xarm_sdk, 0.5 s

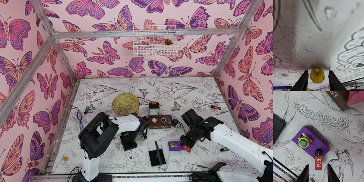R 183 -184 91, 13 15 -98, 72 -69 -1, 30. L 183 145 17, -14 34 -93, -93 -36 1, 36. Camera -117 66 887, 64 0 -77, -2 -100 -2
right.set_servo_cartesian([182.7, -183.6, 91.4, -179.5, -11.6, 46.2])
right.set_gripper_position(274)
left.set_servo_cartesian([182.6, 144.8, 17.3, 179.6, 21.4, -68.9])
left.set_gripper_position(329)

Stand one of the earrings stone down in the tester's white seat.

right.set_servo_cartesian([182.6, -183.7, 91.4, -179.5, -11.6, 46.3])
right.set_gripper_position(286)
left.set_servo_cartesian([186.1, 142.5, 15.4, 180.1, 20.4, -69.0])
left.set_gripper_position(335)
